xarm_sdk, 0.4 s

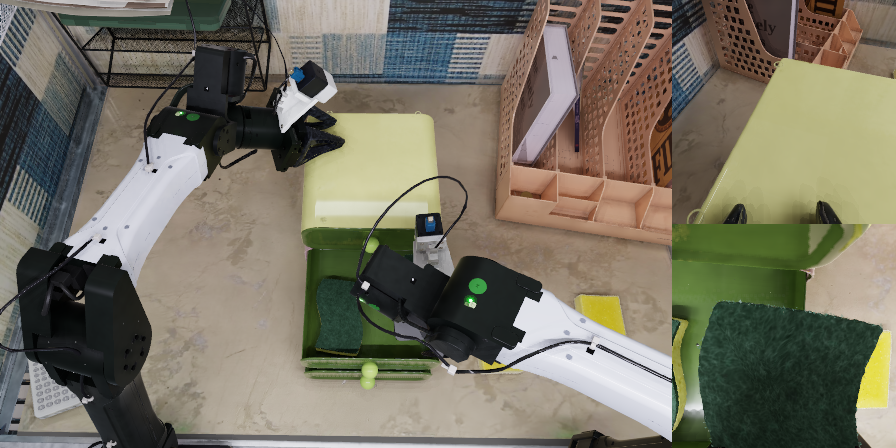R 210 -76 193, 38 -7 -92, 5 -99 10, 55. L 454 61 239, 26 -86 -43, -96 -29 2, 35. Camera 10 40 858, 43 2 -90, 2 -100 -1
right.set_servo_cartesian([209.9, -76.5, 193.2, 174.0, -22.2, 5.1])
right.set_gripper_position(502)
left.set_servo_cartesian([453.8, 60.8, 239.2, 177.7, -64.3, -70.9])
left.set_gripper_position(320)

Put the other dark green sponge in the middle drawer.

right.set_servo_cartesian([218.0, -51.5, 197.2, 174.5, -24.8, 4.5])
right.set_gripper_position(454)
left.set_servo_cartesian([450.6, 66.6, 210.1, 170.1, -59.6, -62.4])
left.set_gripper_position(322)
